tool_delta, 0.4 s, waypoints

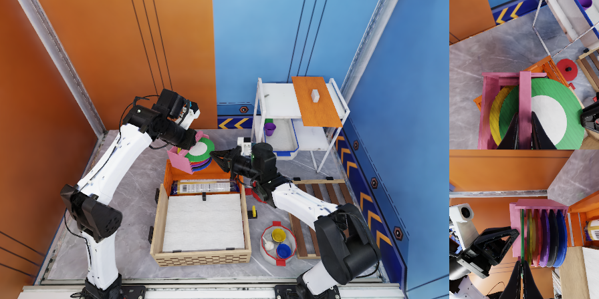R -40 614 509, -86 9 50, 7 100 -6, 3. L -117 601 554, 34 83 44, 87 -10 -49, 14. Camera 891, -1 76 65, 100 1 0

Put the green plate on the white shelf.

R501503493500502501497 L501499500500500500486
